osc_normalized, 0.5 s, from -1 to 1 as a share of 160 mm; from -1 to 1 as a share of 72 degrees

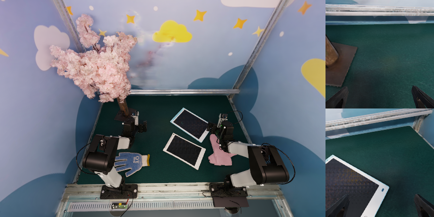R 381 -311 104, 88 -10 -47, -16 -98 -9, 95. L 415 226 91, 87 -19 -46, -18 -98 7, 95. Camera -128 76 900, 63 -2 -77, -2 -100 1

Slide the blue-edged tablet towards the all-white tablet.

[0.025, 0.047, 0.012, 0.071, 0.075, -0.033, -0.99, 0.166, -0.406, 0.030, -0.024, 0.050, -0.146, -1.00]
